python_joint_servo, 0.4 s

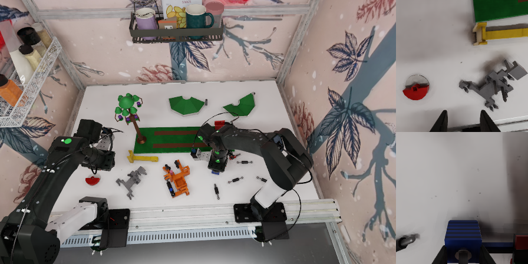R joints 39 90 49 -49 0 -33, 189 -150 39, -1 1 -100, 95 -31 -1, 33. L joints -8 54 47 -68 1 2, 177 275 141, 25 -5 -97, -17 -98 0, 35. Camera -193 -48 893, 55 -3 -83, -4 -100 0
right.servo_j([0.679, 1.564, 0.855, -0.863, 0.000, -0.583])
right.gripper.move(0.033)
left.servo_j([-0.141, 0.946, 0.827, -1.192, 0.018, 0.036])
left.gripper.move(0.035)

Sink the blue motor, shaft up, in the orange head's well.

right.servo_j([0.871, 1.527, 1.133, -1.148, -0.016, -0.086])
right.gripper.move(0.022)
